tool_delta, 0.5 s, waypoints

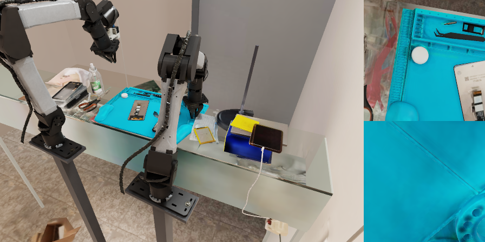R 55 572 798, 0 100 1, 96 0 29, 16. L -290 368 915, 10 90 42, 97 0 -23, 13. Camera 591, 0 60 80, 100 -1 0

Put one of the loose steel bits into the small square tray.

R500500501500500500484 L500500500500500500501
